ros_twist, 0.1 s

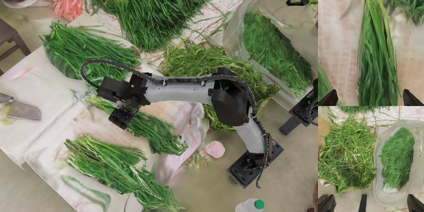R 277 -224 308, 46 -2 -89, 0 -100 2, 93. L 408 433 82, 30 8 -95, 33 -94 3, 87. Camera 18 606 941, 35 -29 -89, -65 -76 0

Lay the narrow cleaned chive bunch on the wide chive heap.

right_twist: {linear: {x: 0.000, y: 0.000, z: 0.000}, angular: {x: 0.00, y: 0.00, z: 0.00}}
right_gripper: {position: 0.093}
left_twist: {linear: {x: 0.015, y: -0.011, z: -0.009}, angular: {x: 0.00, y: 0.00, z: 0.00}}
left_gripper: {position: 0.088}
